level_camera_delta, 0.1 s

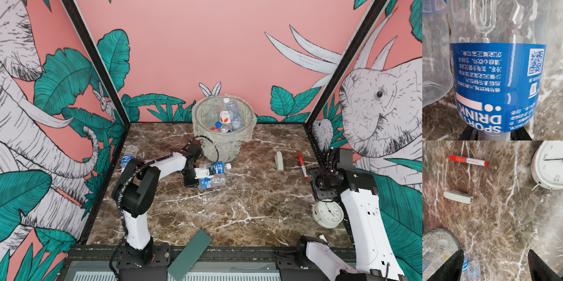R 395 673 338, 6 91 42, 16 40 -90, 69. L -76 850 427, 17 98 4, 19 0 -98, 30. Camera 884, 0 77 64, 100 -1 0

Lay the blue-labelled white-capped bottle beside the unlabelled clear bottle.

R524541452478539514491 L489469482494499504481
